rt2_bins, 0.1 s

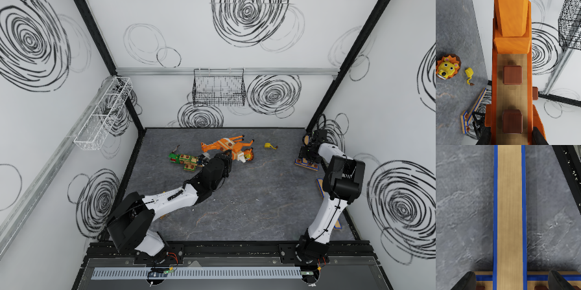R 475 -454 49, 41 -17 -90, -37 -93 1, 63. L 354 8 237, 88 -43 -20, 23 3 97, 32. Camera -126 65 886, 64 -1 -77, 0 -100 1

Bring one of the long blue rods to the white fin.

0 129 128 126 128 128 128 78 128 128 128 128 128 128 203
